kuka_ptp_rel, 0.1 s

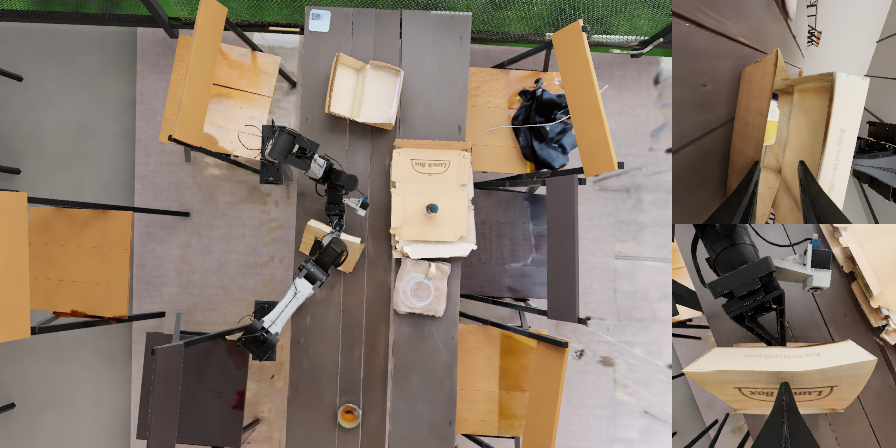R joints 52 93 68 -39 -7 -13, 222 9 135, 17 43 -89, 92 -39 -1, 0. L joints -21 103 23 44 61 -57, 231 60 69, 4 -96 -29, 0 -29 96, 40. Camera 228 8 1987, 0 3 -100, 100 4 0

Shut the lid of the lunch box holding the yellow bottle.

R: PTP_REL {A1 -0.10, A2 0.05, A3 0.02, A4 -0.01, A5 -0.05, A6 -0.09}
L: PTP_REL {A1 0.04, A2 -0.01, A3 0.00, A4 -0.06, A5 0.05, A6 0.05}
L: GRIP(40.0)
